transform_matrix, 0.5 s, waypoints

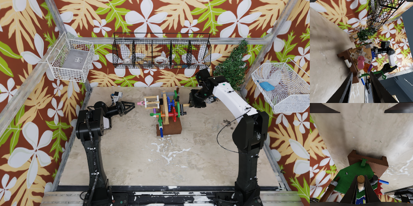R 453 -123 169, 24 29 -92, -95 -12 -29, 15. L 475 210 136, 30 -95 4, -35 -8 93, 35. Camera -125 85 874, 64 -1 -77, -1 -100 0
right matrix: 0.196 -0.951 0.241 0.453 -0.948 -0.121 0.295 -0.123 -0.251 -0.286 -0.925 0.169; gripper: 0.015
left matrix: 0.886 -0.352 0.303 0.475 0.296 -0.075 -0.952 0.210 0.358 0.933 0.037 0.136; gripper: 0.035

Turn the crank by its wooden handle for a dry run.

right matrix: 0.202 -0.956 0.214 0.444 -0.939 -0.127 0.319 -0.121 -0.277 -0.265 -0.923 0.100; gripper: 0.012
left matrix: 0.885 -0.352 0.304 0.475 0.296 -0.076 -0.952 0.210 0.358 0.933 0.038 0.136
